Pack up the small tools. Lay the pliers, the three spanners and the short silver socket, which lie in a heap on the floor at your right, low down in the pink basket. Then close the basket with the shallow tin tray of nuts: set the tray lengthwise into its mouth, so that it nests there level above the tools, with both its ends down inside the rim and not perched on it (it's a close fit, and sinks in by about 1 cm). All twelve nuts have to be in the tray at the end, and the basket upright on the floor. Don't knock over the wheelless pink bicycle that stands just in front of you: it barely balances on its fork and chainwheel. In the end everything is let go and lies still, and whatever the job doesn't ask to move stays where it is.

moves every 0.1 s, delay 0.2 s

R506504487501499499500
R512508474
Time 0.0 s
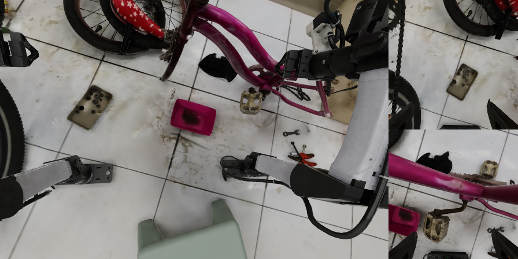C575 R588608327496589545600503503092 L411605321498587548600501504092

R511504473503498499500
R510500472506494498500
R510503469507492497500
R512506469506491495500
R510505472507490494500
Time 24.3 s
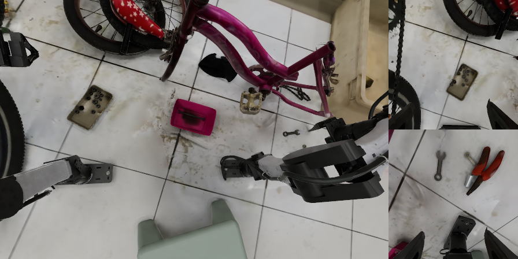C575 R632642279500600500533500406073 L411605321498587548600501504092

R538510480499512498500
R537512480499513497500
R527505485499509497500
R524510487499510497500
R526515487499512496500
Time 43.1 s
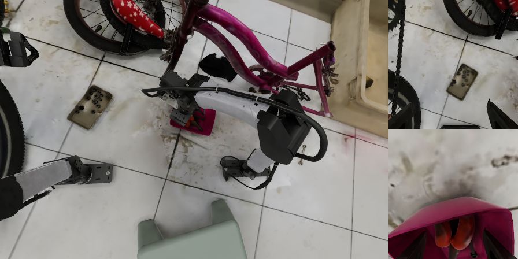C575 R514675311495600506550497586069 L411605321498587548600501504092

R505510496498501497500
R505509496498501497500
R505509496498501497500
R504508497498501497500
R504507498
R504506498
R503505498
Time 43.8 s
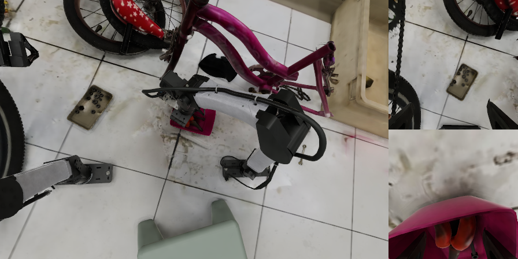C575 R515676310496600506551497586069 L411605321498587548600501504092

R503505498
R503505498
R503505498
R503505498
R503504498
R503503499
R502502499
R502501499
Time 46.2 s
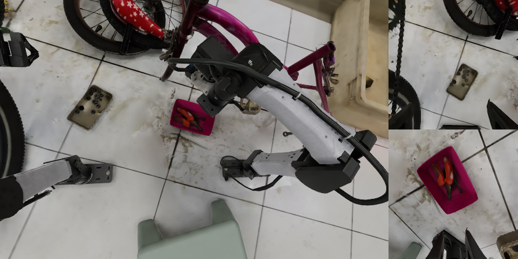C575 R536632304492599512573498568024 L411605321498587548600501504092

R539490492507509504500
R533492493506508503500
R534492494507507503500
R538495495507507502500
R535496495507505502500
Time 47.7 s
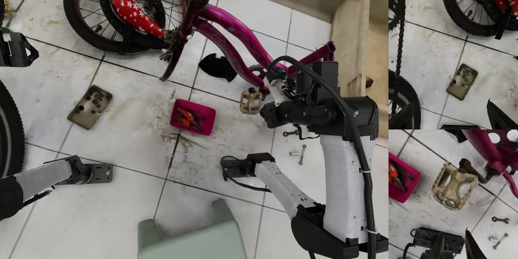C575 R579627301501593536595488528024 L411605321498587548600501504092

R533502495498507496500
R534503495496507496500
R534504495495507497500
R535504493494507498500
R536503492494507498500
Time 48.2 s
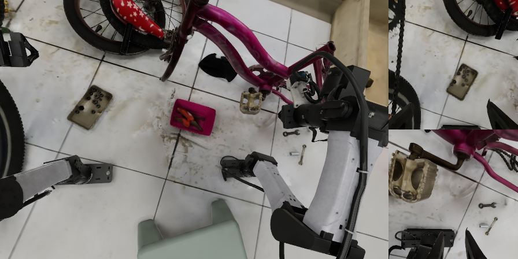C575 R595628299512594531598484510024 L411605321498587548600501504092

R537503490494507499500
R538502489494507500500
R527497494497502499500
R526497493497502500500
R530499490497504501500
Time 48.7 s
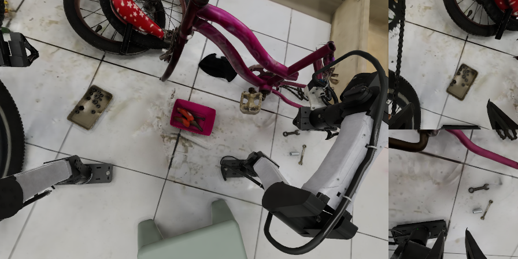C575 R610633294513598515599488496024 L411605321498587548600501504092

R527499491497503500500
R527502489497503502500
R531502486497504503500
R530502487497504503500
R529505486498503503500
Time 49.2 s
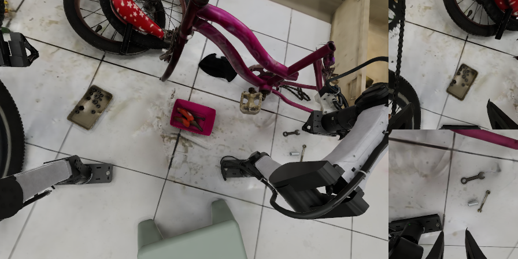C575 R621637289508600505599493485024 L411605321498587548600501504092

R531506484498503503500
R533507482498503503500
R534511483500503501500
R534514483501503499500
R533516482501504499500
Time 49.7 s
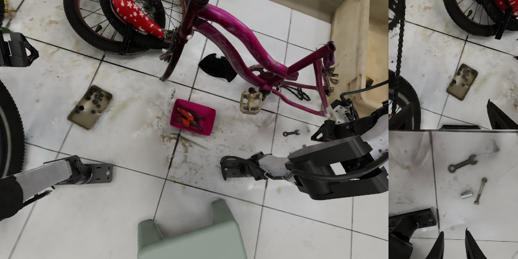C575 R633643281498600499597501475024 L411605321498587548600501504092

R522512487
R518517489500502499500
R519523489500503498500
R518532486500505500500
R510524488499503502500
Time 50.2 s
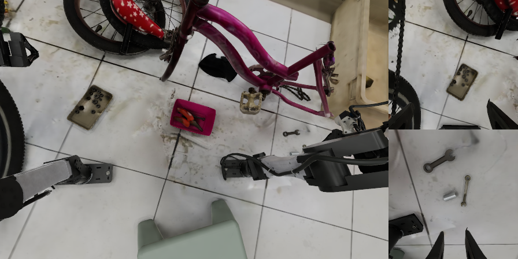C575 R645652275501600500594499467024 L411605321498587548600501504092

R505522491499502502500
R505522494500502500500
R503524494
R501521494499502501500
R501514495
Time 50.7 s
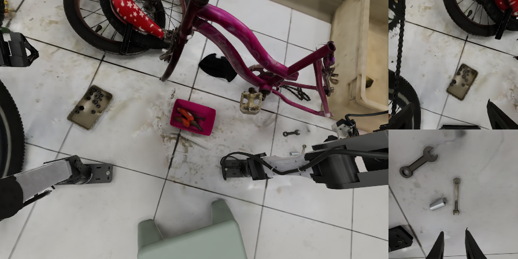C575 R648662273500600500593500463024 L411605321498587548600501504092

R501511496
R501511496
R500511496
R500511496
R500510496
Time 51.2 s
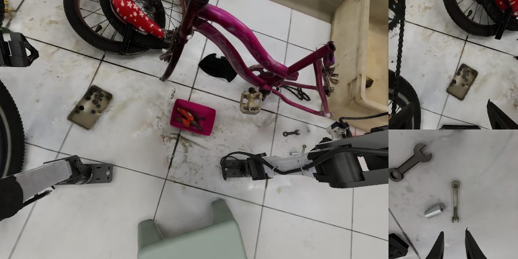C575 R648667273499600500592501462024 L411605321498587548600501504092

R500510497
R500508497
R499505496
R500503496
R500502497
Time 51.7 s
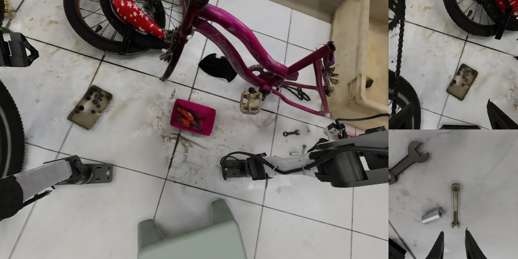C575 R648670273499600500592501462024 L411605321498587548600501504092

R501501497
R501501497
R501501497
R501501497
R501501497
R501501497
R500501497
R500501498
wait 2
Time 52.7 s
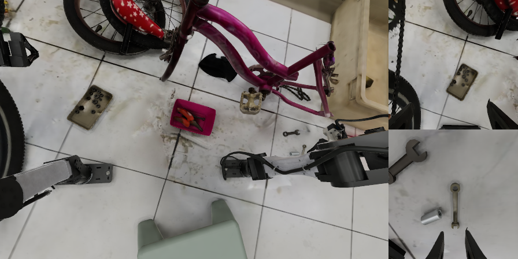C575 R648670272499600500592501461024 L411605321498587548600501504092

hold
R501510500
R502518500
R499520500
R497517500
R499514500
R499512500
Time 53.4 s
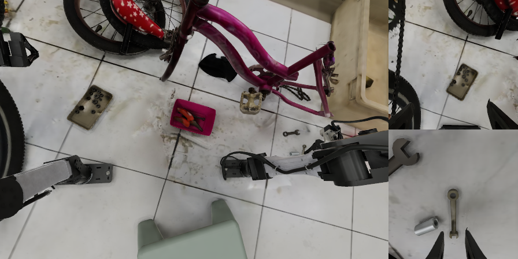C575 R649676272500600500592500461024 L411605321498587548600501504092

R498511500
R498507500
R499506500
R499507500
R499509500
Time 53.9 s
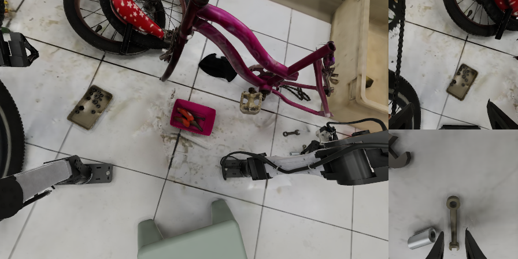C575 R649680272499600500592500461024 L411605321498587548600501504092

R498508500
R499504500
R499502500
R499502500
R499502500
